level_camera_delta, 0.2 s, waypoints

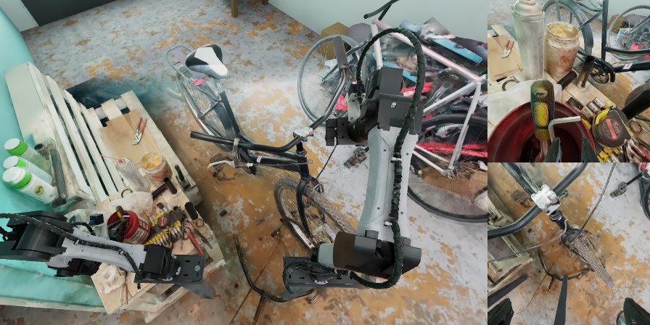R 256 548 417, 1 89 47, 100 0 -3, 93. L -469 903 309, 18 41 89, 98 -18 -12, 19. Camera 1111, -2 85 53, 100 3 0

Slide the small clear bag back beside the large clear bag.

R500500500500500500501 L491451487492497514501
